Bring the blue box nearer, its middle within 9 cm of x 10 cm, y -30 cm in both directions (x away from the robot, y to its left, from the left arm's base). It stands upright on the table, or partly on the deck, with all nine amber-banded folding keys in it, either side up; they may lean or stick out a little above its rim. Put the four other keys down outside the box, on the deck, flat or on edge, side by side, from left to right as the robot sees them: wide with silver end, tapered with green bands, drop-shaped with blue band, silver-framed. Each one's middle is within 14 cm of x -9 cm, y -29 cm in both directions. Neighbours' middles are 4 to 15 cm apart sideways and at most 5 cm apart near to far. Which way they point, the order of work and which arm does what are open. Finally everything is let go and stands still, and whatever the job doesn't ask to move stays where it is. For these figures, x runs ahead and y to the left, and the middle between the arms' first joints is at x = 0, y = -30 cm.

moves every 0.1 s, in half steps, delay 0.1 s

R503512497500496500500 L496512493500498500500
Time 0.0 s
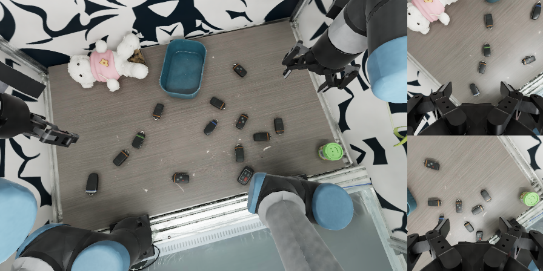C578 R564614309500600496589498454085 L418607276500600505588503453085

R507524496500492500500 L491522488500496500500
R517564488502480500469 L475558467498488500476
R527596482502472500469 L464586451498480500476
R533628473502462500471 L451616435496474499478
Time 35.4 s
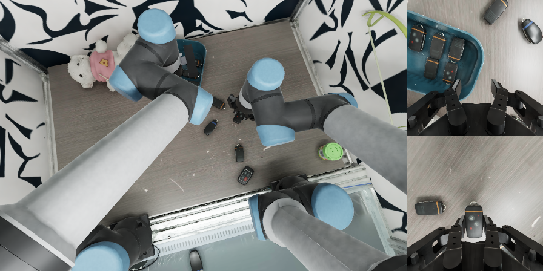C578 R534668308500600500582500442030 L473659326500600499525499403055

R381446579500566500490 L402492391500426500500
R381470579500568500490 L402502393500426498500
R379494579502570500490 L404518393502424499500
R379500579502570500490 L404524393502424499500
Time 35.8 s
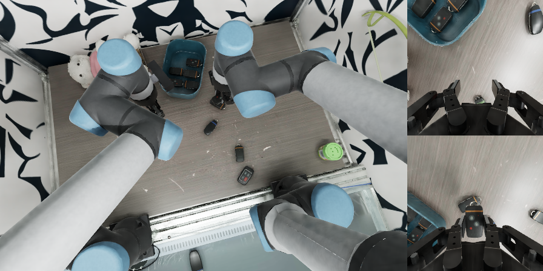C578 R514659321500600500552500414030 L456659305500600499566500425057

R379510579500568500490 L409530399502428500500
R379514579500568500490 L415530406500434500500
R386518574500564500490 L441524435502454500500
R393518570500560500490 L460516460502470499500
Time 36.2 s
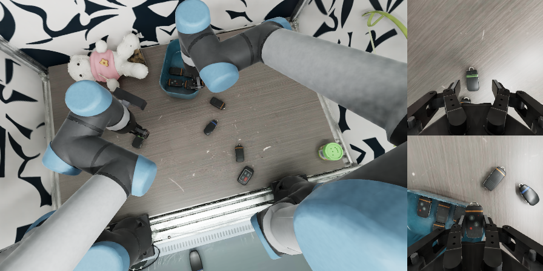C578 R492661336500600500511500401030 L440664287499600499591500460057

R425514548500542500490 L485506486502488499500
R450508531500528500490 L493500494
R479504510500510500490 L500496502
R488500506 L500496502
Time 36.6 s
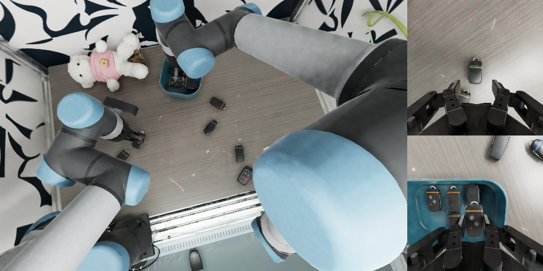C578 R480663344501600500485500401030 L437666284500600499595500468057

L500496502
L501496502
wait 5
R496502499 L498518500500504500500
R495502497 L498538500500508500500
R495518497 L497564497500508500500
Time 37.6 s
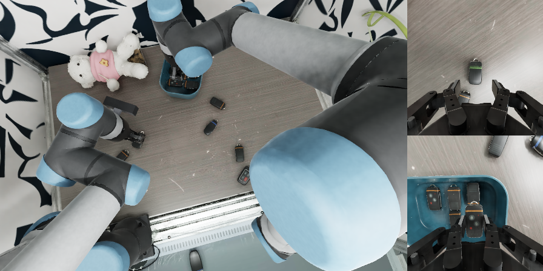C578 R479664344501600500485500401030 L436667284500600500594500467057

R497532497 L497576495500506500500
R498550500 L497572495
R500554498 L497562495
R500550498 L497540495
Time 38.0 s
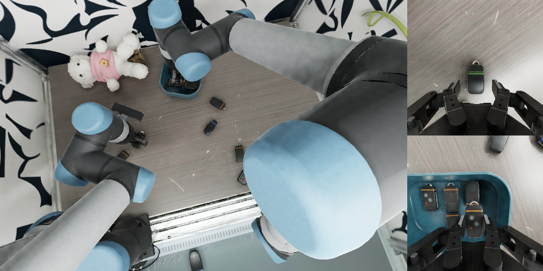C578 R478669344500600500485500401030 L436679284500600501593500464057

R501540496 L497528495
R500526498 L499510496498502501460
R503518497 L499506496498502501460
R502508499 L497500495498500500460
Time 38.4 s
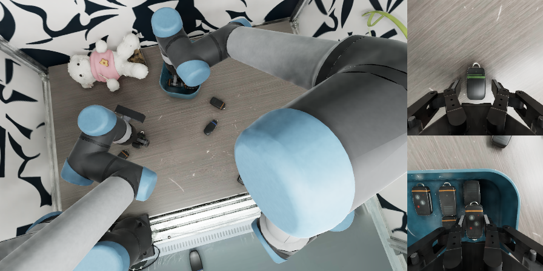C578 R478676344500600500485500401030 L436683284500600500593500463047

R503506497 L499498498500500500461
R502504499500500500514 L499498498500500500468
R502502499500500500510 L500500498500500502468
R502502499500500500510 L499502498498500501468
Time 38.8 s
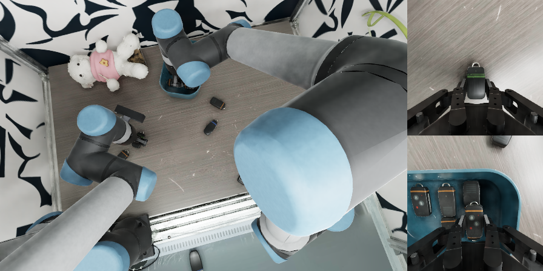C578 R478676344500600500485500401033 L436683284500600500593500463032

L499500498
hold
hold
hold
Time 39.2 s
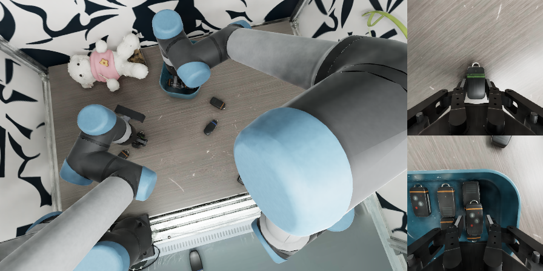C578 R478676344500600500485500401040 L436683284500600500593500463032

R505478495500496500500 L503480497
R509458490500492500500 L505460495
R531422462500472500500 L527428480502496499490
R551404438500456500500 L549412464502492499490
R575410407500434500514 L586420438502486500490
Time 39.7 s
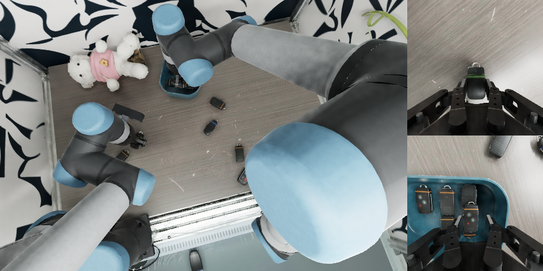C578 R481668340501600500495500400040 L439674281500600500594500465032

R584430394500426502514 L604444424500482500490
R592464386500418502513 L619474413500480500490
R592480386502420500500 L617488412500480500490
R592496386502418500500 L616500406500480500490
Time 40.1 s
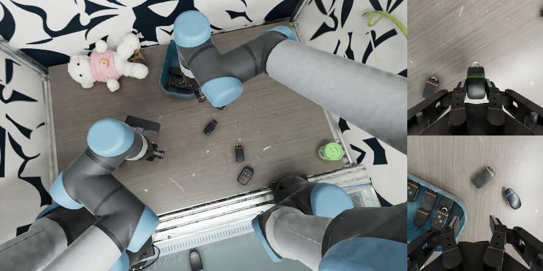C578 R496657320500600499541499409054 L457665268500600500597500475032

R592496386502418500500 L613502403500480500490
R592502388500418500500 L603502393500480500490
R590508385500420500500 L594500386500480500490
R592518386500420500500 L586500378500480500490
